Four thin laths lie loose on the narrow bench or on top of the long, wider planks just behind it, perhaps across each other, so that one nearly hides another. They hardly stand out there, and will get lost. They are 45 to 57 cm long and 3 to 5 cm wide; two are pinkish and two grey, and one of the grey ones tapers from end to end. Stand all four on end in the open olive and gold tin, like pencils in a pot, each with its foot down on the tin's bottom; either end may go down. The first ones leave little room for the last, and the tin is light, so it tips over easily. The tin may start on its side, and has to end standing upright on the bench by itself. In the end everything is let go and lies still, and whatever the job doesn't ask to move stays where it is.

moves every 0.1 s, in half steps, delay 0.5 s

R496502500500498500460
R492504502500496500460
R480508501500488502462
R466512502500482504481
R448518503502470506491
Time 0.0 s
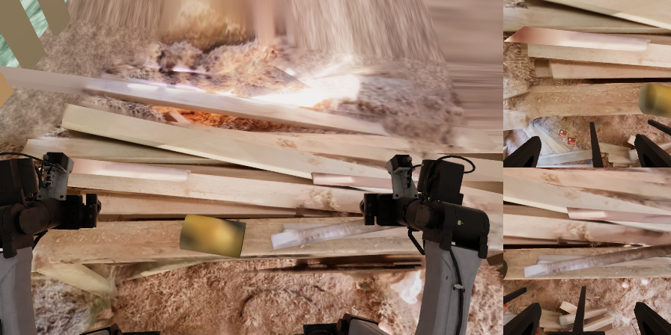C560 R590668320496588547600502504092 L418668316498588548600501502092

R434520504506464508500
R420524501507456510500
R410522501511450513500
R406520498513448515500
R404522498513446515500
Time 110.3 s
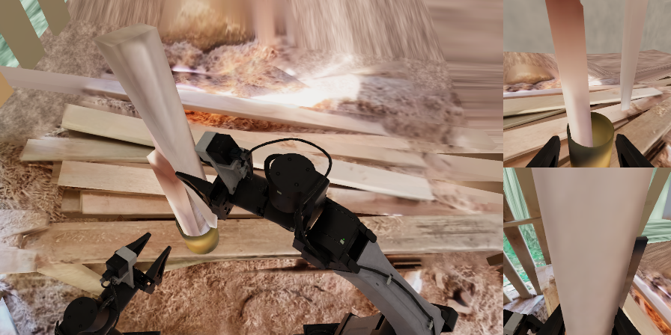C560 R484613313410510543543495590041 L463677299551498586586497449056

R490468503509500513490
R492470504509500513490
R494470504509500513490
R494470504509500513490
R494472504509500511490
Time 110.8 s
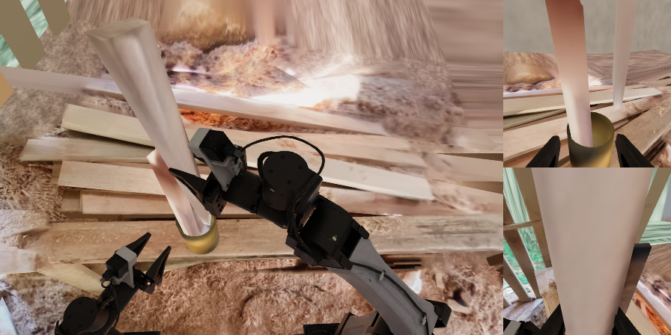C560 R481612314410508543543495590041 L463677299551498586586497449056

R494478504508500508490
R494486502506500506490
R496492502
hold
hold
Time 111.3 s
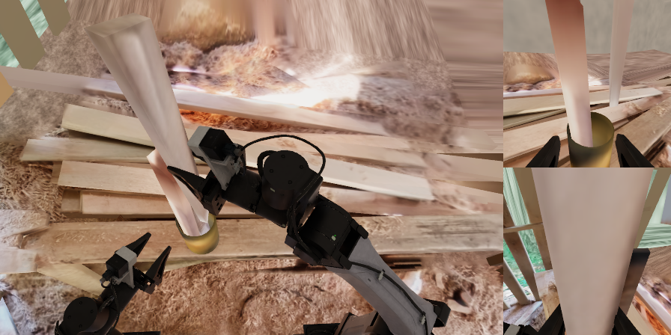C560 R481610315410506543543495590041 L463677299551498586586497449056

R500508502
R500508502
R500508502
R500508502
R500508502
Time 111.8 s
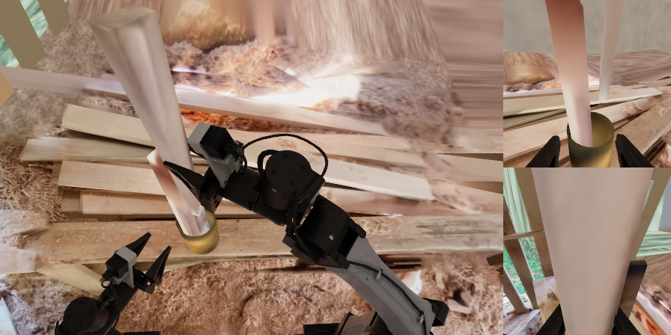C560 R480607315410500543543494590041 L463677299551498586586497449056

R500508502
R500508502
R500508500
R500506498500498502490
R504514498
R508516496502494506490
R519512491504494508490
R529494482507494514490
R537480482511496519490
R537476482513496521490
R531478484513496519490
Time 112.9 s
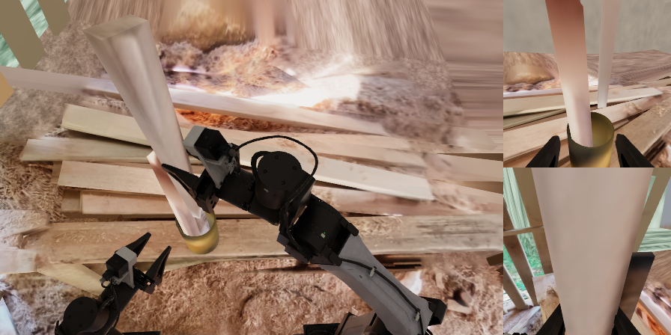C560 R478613316410504543543494590041 L463677299551498586586497449056

R525486485511496519490
R525496487511496517490
R527502488511496517490
R529506486511496519490
R531506486513496521490
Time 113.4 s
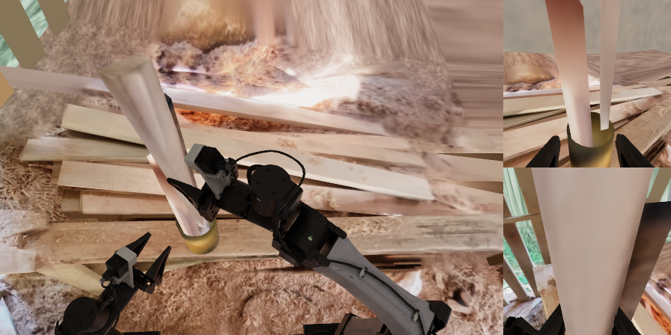C560 R478626317410507542542495591041 L463677299551498586586497449056

R529508484513496521490
R529508486515496521490
R527510486515496521490
R527510488515496521490
R525514489513496519490
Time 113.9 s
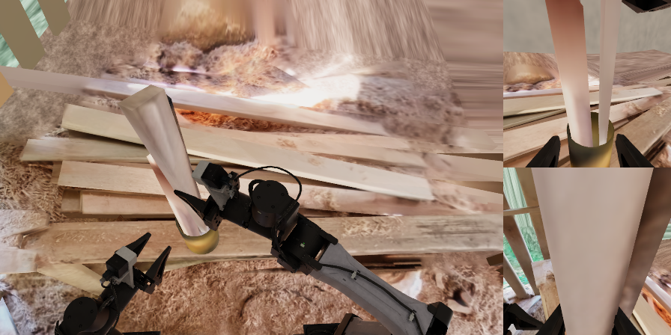C560 R479640317409507542541495591041 L463677299551498586586497449056

R523510489511496519490
R521492489511496517490
R519484491509496517490
R516480493509498517490
R516488493507498514490
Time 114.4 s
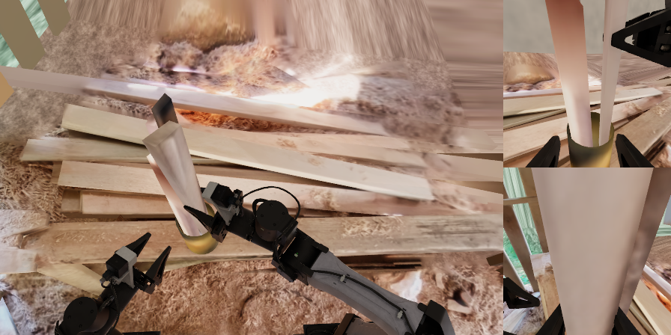C560 R482657316409505542541495591041 L463677299551498586586497449056

R514492495505498512490
R512482497505498510490
R510484499503498510490
R508488498504498508490
R508494498502498508490
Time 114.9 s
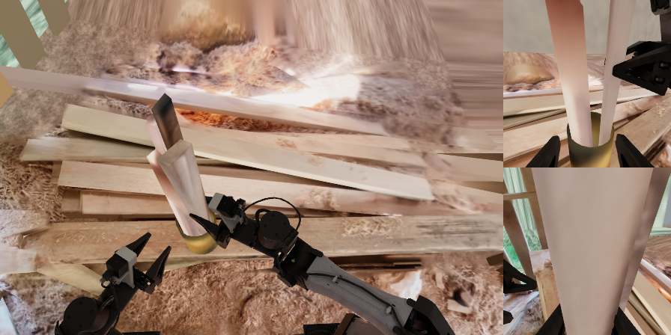C560 R483666315409503541541494591041 L463677299551498586586497449056

R508496500502498506490
R508498500502498506490
R506500500
R506502502
R504502502
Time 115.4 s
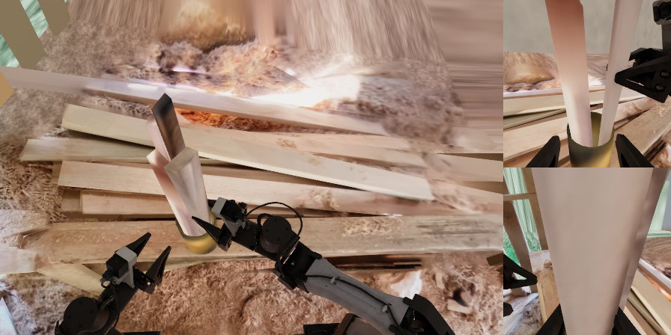C560 R484668315409500542541494591041 L463677299551498586586497449056

R504502502
R502502502
R502502502
R502502504
R502502504
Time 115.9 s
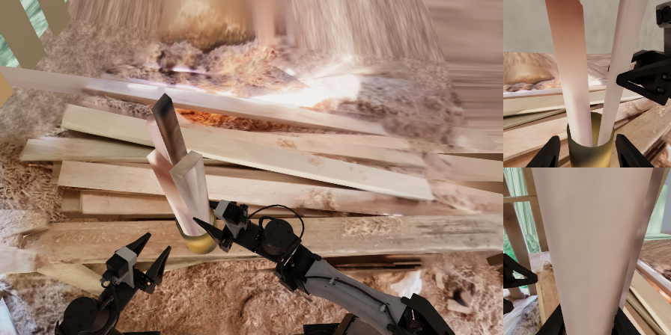C560 R485668314409498542542493591041 L463677299551498586586497449056

R502502502
hold
hold
hold
hold
R500504500498498500540
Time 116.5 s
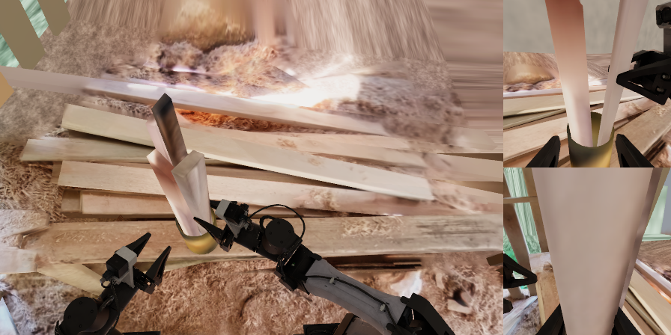C560 R485668315409497541542493591041 L463677299551498586586497449056

R500502500498500500540
R500504500498500498533
R498512502
R498514502496500494500
R500514502496500496500
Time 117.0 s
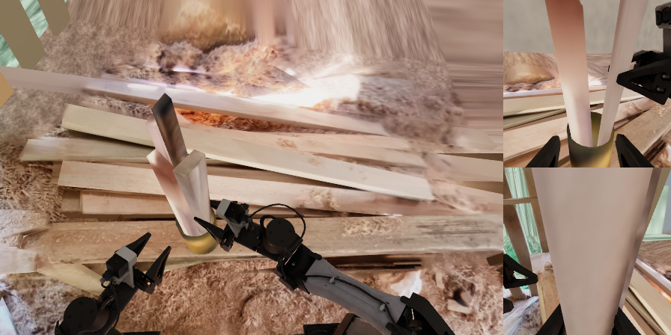C560 R485668314409497541541494591044 L463677299551498586586497449056

R498514500496500496500
R500514502496500496500
R500514502496500496500
R500512500
R500508502
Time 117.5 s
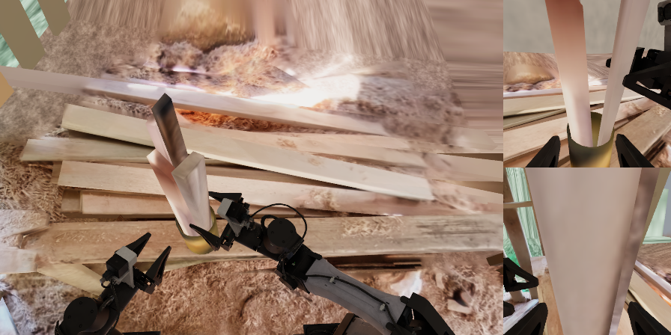C560 R485667314409495540541494591080 L463677299551498586586497449056

R502506500
R504504498
R514500493
R525500487
R545496477
R562480466
R577466457506498506500
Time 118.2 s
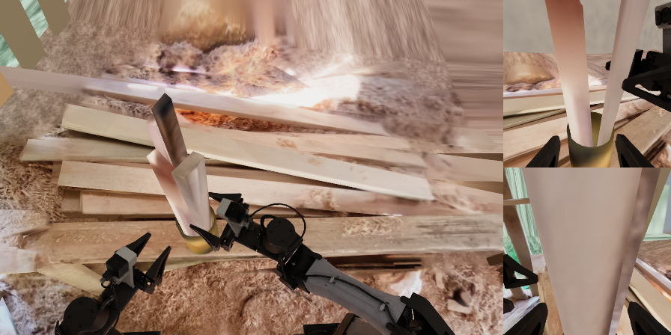C560 R485668315409497540541495591080 L463677299551498586586497449056

R579466455506498506500
R562478462
R552486465
R544494469
R544496471
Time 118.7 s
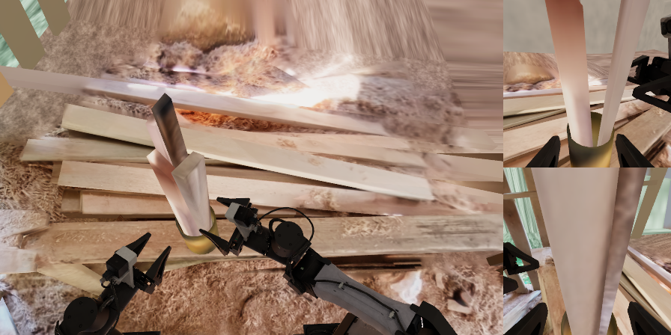C560 R492671313409500541541495591080 L463677299551498586586497449056

R536494472
R530494476
R523496479
R523498481
R521496481
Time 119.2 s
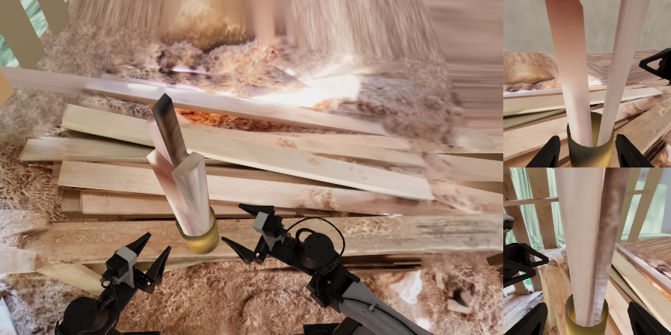C560 R504668307409497542542495591080 L463677299551498586586497449056

R521494481
R519492481
R519494483
R515494487
R511496489
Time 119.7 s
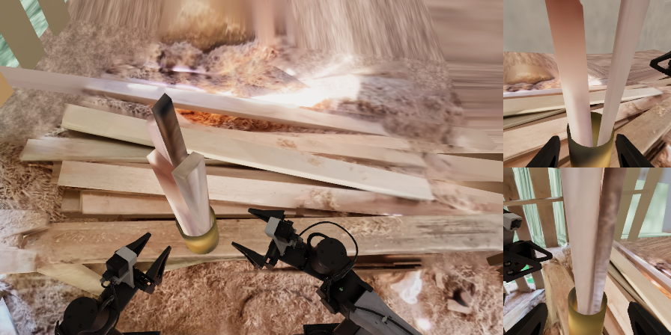C560 R509667305409498541541495591080 L463677299551498586586497449056

R507496490
R505494490
R507492490
R507492490
R504492492
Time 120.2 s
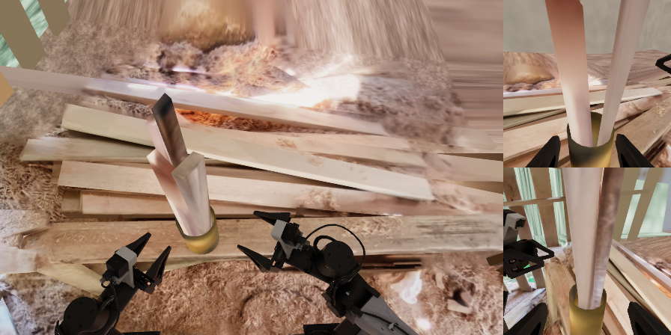C560 R512667303409498541541495591080 L463677299551498586586497449056

R502496496
hold
hold
hold
hold
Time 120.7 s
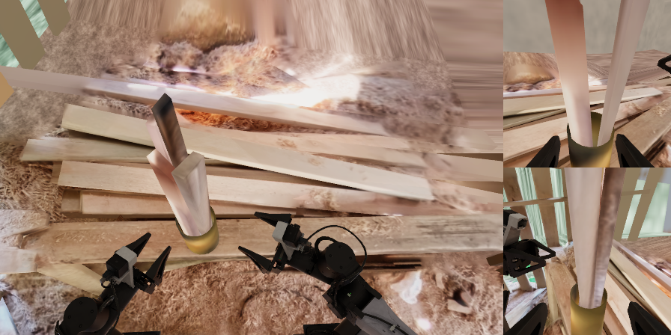C560 R512667302409497540541495591080 L463677299551498586586497449056

hold
hold
hold
hold
hold
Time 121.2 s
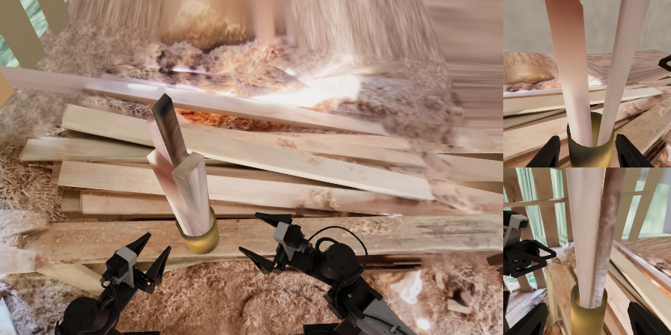C560 R513667302409497540541495591080 L463677299551498586586497449056

hold
hold
hold
hold
hold
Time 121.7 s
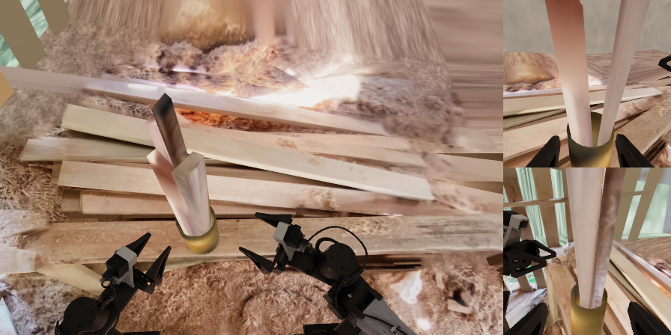C560 R513667302409497540541495591080 L463677299551498586586497449056

hold
hold
hold
hold
hold
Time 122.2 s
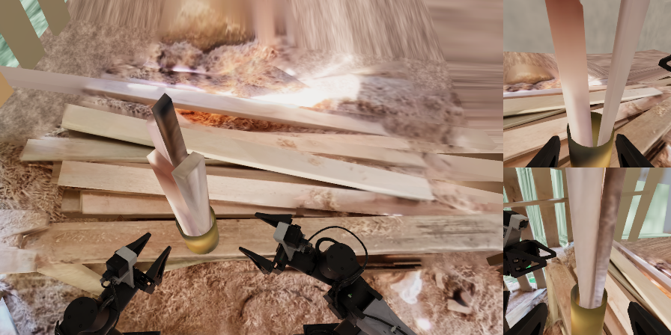C560 R513667302409497540541495591080 L463677299551498586586497449056

done
